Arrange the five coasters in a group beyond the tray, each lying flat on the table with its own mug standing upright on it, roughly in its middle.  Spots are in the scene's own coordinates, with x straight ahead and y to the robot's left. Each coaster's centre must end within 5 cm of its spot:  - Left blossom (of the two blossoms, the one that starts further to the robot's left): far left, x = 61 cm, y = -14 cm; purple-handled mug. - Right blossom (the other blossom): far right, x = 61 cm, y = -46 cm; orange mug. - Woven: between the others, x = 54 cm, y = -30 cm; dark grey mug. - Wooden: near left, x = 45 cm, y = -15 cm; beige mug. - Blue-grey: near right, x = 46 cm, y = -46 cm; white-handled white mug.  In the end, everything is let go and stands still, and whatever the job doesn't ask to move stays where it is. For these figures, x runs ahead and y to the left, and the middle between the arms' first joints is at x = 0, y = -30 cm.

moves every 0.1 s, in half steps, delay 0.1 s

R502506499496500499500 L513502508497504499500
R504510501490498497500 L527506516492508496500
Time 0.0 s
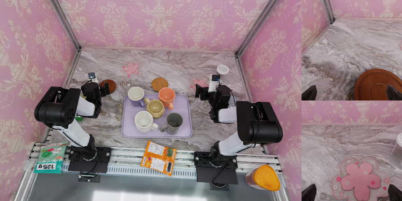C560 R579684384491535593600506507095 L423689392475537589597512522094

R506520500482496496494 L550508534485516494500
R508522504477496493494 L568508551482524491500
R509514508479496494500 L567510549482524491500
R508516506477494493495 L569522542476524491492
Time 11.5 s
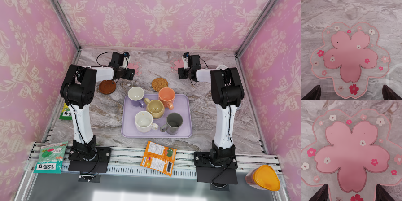C560 R556704425486573567598501519063 L466699420521576562594502467083

R494522496
R494522496
R496520495
R499514496
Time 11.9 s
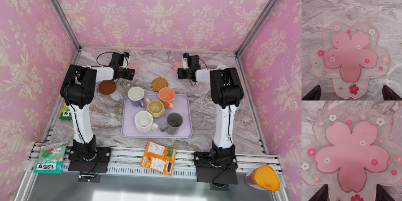C560 R556706424487573567598500519063 L466699420521576562594502467083

R502508499
R501508497
R501506497
R501506497
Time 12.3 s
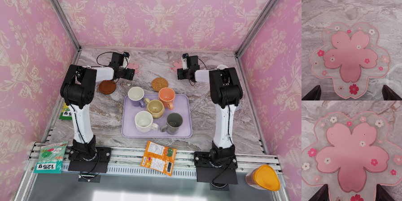C560 R555706424487573567598500519063 L466699420521576562594502467083

R501506497
R501504497
R501504497
R501504497
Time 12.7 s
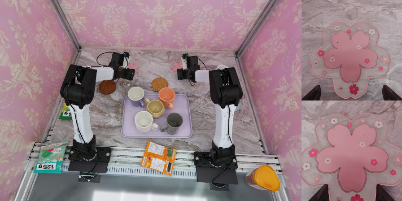C560 R555707424487573567598500519063 L466699420521576562594502467083

R501504497
R501504497
R501504497
R501502497
R501504497
R501502497
R501502497497500499517 L498512501
R501500497497500499517 L499524503
R501500497497500499511 L499542503
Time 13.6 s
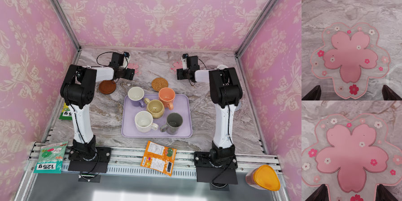C560 R556707424488573567598500518078 L466698421521575563594502467083

L498558501
R501482491 L497558497
R502462487 L496552493
R502436480 L495544491
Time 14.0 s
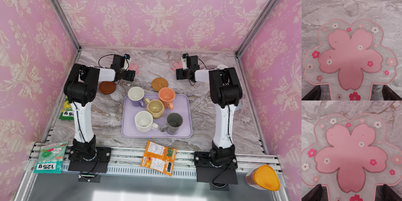C560 R556707424488573567598500518079 L467704422521575563594502467083

R504412475 L495538491
R502410480 L495532491
R501406489509500501500 L494528489
R500418494509500501500 L493528486
